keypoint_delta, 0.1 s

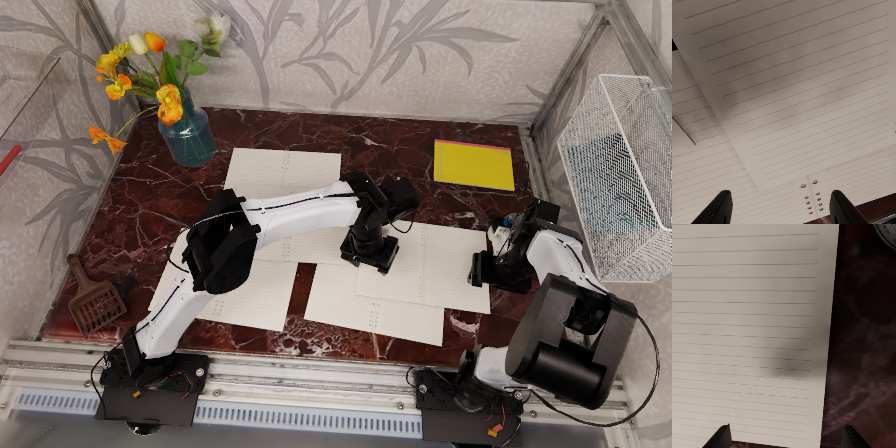R 335 806 363, -11 98 17, 98 13 -13, 64. L 92 795 390, 16 98 -7, 89 -17 -42, 59. Camera 860, 2 85 53, 100 -2 0

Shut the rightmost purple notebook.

R500500500505501500496500501 L500510501495502490485500492
